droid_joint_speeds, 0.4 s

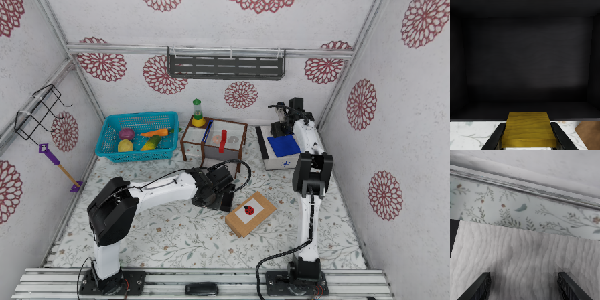R joints -5 143 135 -49 -11 -15, 614 -321 110, 56 14 -81, 25 -97 0, 63. L joints -53 112 82 -48 -9 -40, 265 -9 63, 25 -7 -97, -22 -97 1, 40. Camera -147 -51 881, 64 -1 -77, 0 -100 2

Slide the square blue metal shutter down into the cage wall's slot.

[0.00, -0.05, 0.04, -0.28, 0.12, 0.12, 0.30, 0.11, 0.19, 0.28, -0.08, 0.03, 0.10, 0.73]
